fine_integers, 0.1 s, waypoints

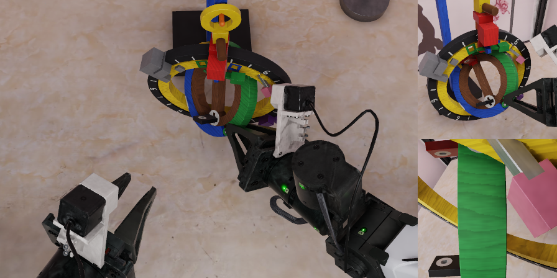R 279 -44 190, 74 59 -33, 36 -76 -55, 16. L 153 81 305, 85 -50 -16, -50 -86 0, 28. Camera -6 -1 845, 39 0 -92, 0 -100 0
27891,-4418,18955,-21132,-620,-11973,1599,15331,8132,30494,20933,-5677,17798,2816

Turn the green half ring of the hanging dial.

27640,-4526,19534,-22108,533,-10487,0,15328,8135,30473,20956,-5587,17735,2840
